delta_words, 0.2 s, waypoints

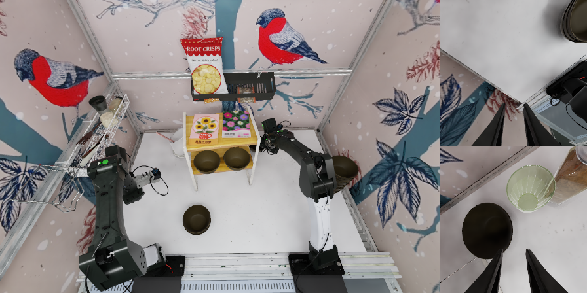R 247 804 668, 9 85 53, 87 20 -46, 34. L -332 677 324, -7 99 13, 58 15 -80, 29. Camera 897, -1 77 64, 100 2 0

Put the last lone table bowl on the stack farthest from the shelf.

R up 5 away 8 tipaway 1 tipright 1 L right 0 tipaway 0 open 1
